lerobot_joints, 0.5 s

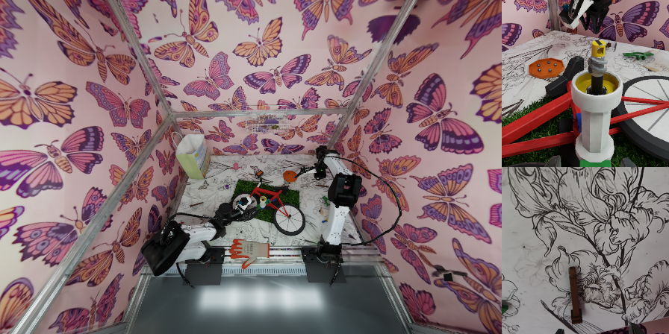R joints -6 126 111 -69 11 -87, 446 -392 94, 9 -18 -98, 98 -17 12, 38. L joints -41 72 10 52 20 5, 218 42 154, 49 -86 -15, -87 -49 -1, 37. Camera -116 49 883, 64 1 -77, 0 -100 -2
{"right_j1.pos": -6.2, "right_j2.pos": 126.3, "right_j3.pos": 111.1, "right_j4.pos": -68.9, "right_j5.pos": 10.8, "right_j6.pos": -87.2, "right_grip.pos": 40, "left_j1.pos": -40.5, "left_j2.pos": 72.4, "left_j3.pos": 10.5, "left_j4.pos": 51.9, "left_j5.pos": 20.2, "left_j6.pos": 5.1, "left_grip.pos": 40}

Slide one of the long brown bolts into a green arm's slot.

{"right_j1.pos": -8.0, "right_j2.pos": 132.2, "right_j3.pos": 115.0, "right_j4.pos": -72.8, "right_j5.pos": 17.7, "right_j6.pos": -89.6, "right_grip.pos": 41, "left_j1.pos": -40.5, "left_j2.pos": 72.4, "left_j3.pos": 10.5, "left_j4.pos": 51.9, "left_j5.pos": 20.2, "left_j6.pos": 5.1, "left_grip.pos": 40}
